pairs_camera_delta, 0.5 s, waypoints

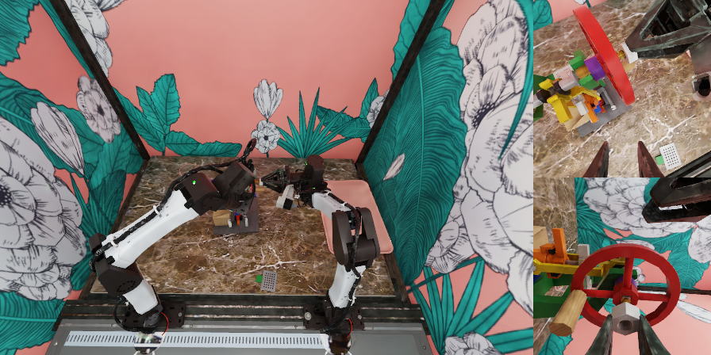R -9 14 819, -100 4 -6, 3 -57 -82, 22. L -73 72 739, 24 11 96, 90 35 -27, 28. Camera 910, 2 -63 -78

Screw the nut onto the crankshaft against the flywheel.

R: position x=-3 y=-1 z=+0 rotation rx=-0.1 ry=+0.3 rz=+0.4 grip=-22 | L: position x=+0 y=+0 z=+0 rotation rx=-0.1 ry=+0.0 rz=+0.0 grip=-1
